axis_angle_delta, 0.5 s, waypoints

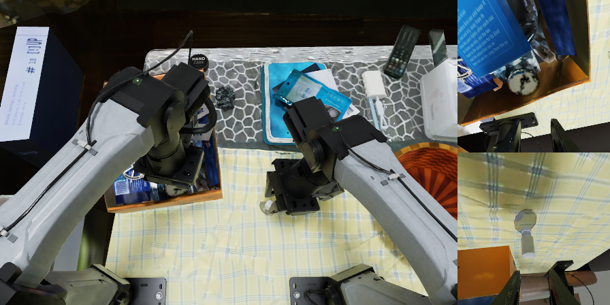R 174 -89 107, -19 39 -90, -97 -19 13, 31. L 206 93 157, -14 -3 -99, -23 -97 6, 32. Camera 52 -2 719, 35 0 -94, -1 -100 0

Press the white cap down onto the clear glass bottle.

right position: 0.9 -0.3 0.1; rotation: -0.96 0.02 0.27 24.7; gripper: 0.7
left position: 0.0 0.0 0.0; gripper: 3.2
